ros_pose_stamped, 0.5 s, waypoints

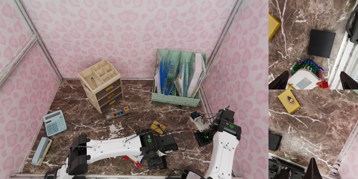R 193 -367 176, 30 12 -95, 40 -91 1, 0. L 118 -143 130, 13 -17 -98, -98 -18 -10, 95. Camera -103 -57 912, 63 2 -77, 1 -100 -1
right_pose: {position: {x: 0.1926, y: -0.3675, z: 0.1760}, orientation: {x: -0.965, y: -0.204, z: -0.163, w: 0.029}}
right_gripper: {position: 0.0000}
left_pose: {position: {x: 0.1177, y: -0.1425, z: 0.1302}, orientation: {x: 0.760, y: -0.641, z: 0.106, w: 0.021}}
left_gripper: {position: 0.0947}

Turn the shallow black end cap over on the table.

right_pose: {position: {x: 0.1974, y: -0.3659, z: 0.1706}, orientation: {x: -0.963, y: -0.208, z: -0.165, w: 0.034}}
left_pose: {position: {x: 0.1118, y: -0.1486, z: 0.0762}, orientation: {x: 0.719, y: -0.695, z: 0.004, w: 0.003}}
left_gripper: {position: 0.0952}
